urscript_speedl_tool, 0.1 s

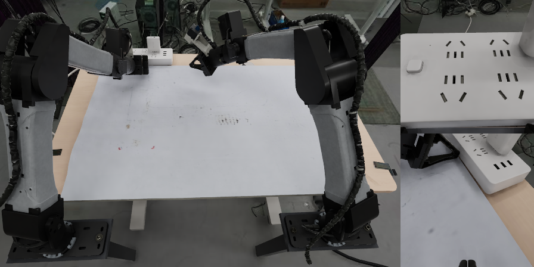R -13 495 601, -74 58 34, 43 1 90, 3. L -240 546 656, -3 62 78, 100 0 4, 91. Camera 559, 2 84 54, 100 -2 0

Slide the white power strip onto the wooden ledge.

speedl(in_tool([0.000, 0.000, 0.000, 0.00, 0.00, 0.00]), a=5) # right
rq_move(250) # right
speedl(in_tool([0.002, 0.000, -0.003, 0.00, 0.00, 0.00]), a=5) # left
rq_move(4) # left
